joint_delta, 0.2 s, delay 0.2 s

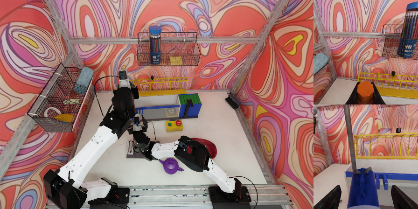R joints 66 139 91 59 54 -5, 371 184 182, 98 19 10, 19 -98 -4, 73. L joints -30 73 72 2 -39 0, 397 205 436, 99 17 0, 17 -99 0, 17. Camera -118 65 891, 64 -1 -77, -1 -100 0

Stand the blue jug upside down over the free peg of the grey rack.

R488530533471478511495 L500500500500500500483
